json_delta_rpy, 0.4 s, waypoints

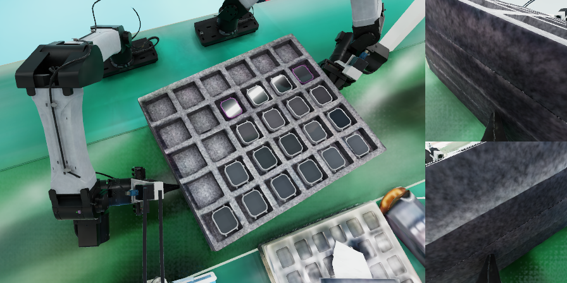R 430 -160 60, 22 94 -28, 91 -30 -29, 0. L 356 287 64, 61 -74 -28, -70 -67 24, 0. Camera 588 -158 690, -34 18 -92, 39 92 4

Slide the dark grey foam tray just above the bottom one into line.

{"right": {"position": {"x": -5.3, "y": -23.4, "z": -16.4}, "rotation": {"roll": -3.4, "pitch": -1.7, "yaw": -0.6}}, "left": {"position": {"x": -7.2, "y": 21.7, "z": -17.2}, "rotation": {"roll": 2.1, "pitch": 3.6, "yaw": 2.7}}}
